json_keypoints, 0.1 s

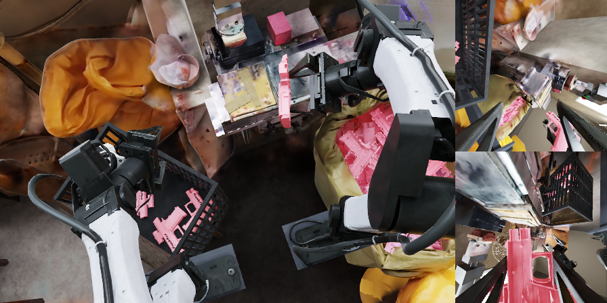R 281 -152 97, 36 72 -59, -93 32 -18, 64. L 280 140 57, 63 -45 -63, 57 -29 77, 81. Camera -10 0 694, 34 1 -94, -30 -94 -12
{"right": {"points": [237.5, -238.7, 167.8, 320.1, -165.5, 104.6, 241.8, -138.7, 89.4]}, "left": {"points": [204.1, 194.2, 133.2, 308.4, 125.6, 96.1, 250.8, 155.3, 18.0]}}

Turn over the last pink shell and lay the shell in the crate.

{"right": {"points": [232.3, -226.9, 166.3, 310.3, -142.2, 118.2, 247.5, -117.3, 108.7]}, "left": {"points": [201.2, 172.1, 139.6, 289.8, 77.1, 127.5, 246.9, 103.5, 38.5]}}
